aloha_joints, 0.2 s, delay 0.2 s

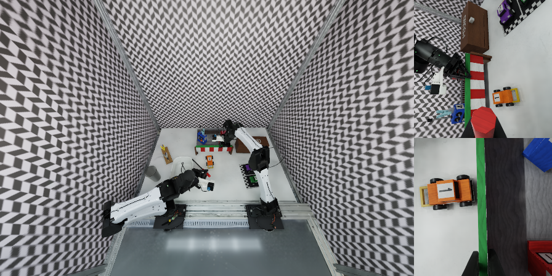R joints 23 135 131 -74 -25 -65, 430 -38 129, -1 46 -89, 100 1 -1, 7. L joints -64 42 35 -20 -15 63, 169 71 222, 61 -66 -44, -55 5 -84, 14. Camera -112 59 896, 63 1 -77, 0 -100 -1
[-1.110, 0.726, 0.611, -0.350, -0.260, 1.091, 0.13, 0.403, 2.357, 2.291, -1.298, -0.441, -1.128, 0.07]

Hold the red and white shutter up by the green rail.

[-0.976, 0.578, 0.708, -0.552, -0.287, 0.942, 0.00, 0.403, 2.324, 2.189, -1.212, -0.440, -1.121, 0.00]
